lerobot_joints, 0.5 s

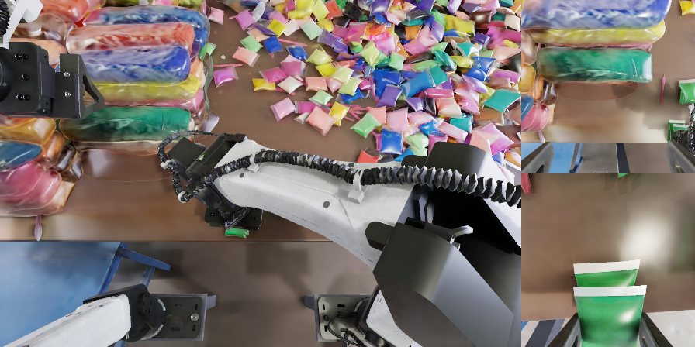R joints 55 105 71 -57 0 60, 185 46 40, -2 -1 -100, -9 -100 1, 47. L joints 13 77 99 -85 5 12, 273 264 309, 47 2 -88, 0 -100 -2, 94. Camera 53 -1 552, 43 0 -90, 0 -100 0
{"right_j1.pos": 54.7, "right_j2.pos": 105.4, "right_j3.pos": 70.8, "right_j4.pos": -56.8, "right_j5.pos": -0.4, "right_j6.pos": 59.9, "right_grip.pos": 50, "left_j1.pos": 13.1, "left_j2.pos": 76.8, "left_j3.pos": 99.2, "left_j4.pos": -84.5, "left_j5.pos": 5.0, "left_j6.pos": 12.0, "left_grip.pos": 100}

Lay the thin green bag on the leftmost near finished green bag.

{"right_j1.pos": 54.7, "right_j2.pos": 106.2, "right_j3.pos": 70.1, "right_j4.pos": -54.7, "right_j5.pos": -0.1, "right_j6.pos": 60.4, "right_grip.pos": 63, "left_j1.pos": 13.1, "left_j2.pos": 76.8, "left_j3.pos": 99.2, "left_j4.pos": -84.5, "left_j5.pos": 5.0, "left_j6.pos": 12.0, "left_grip.pos": 100}
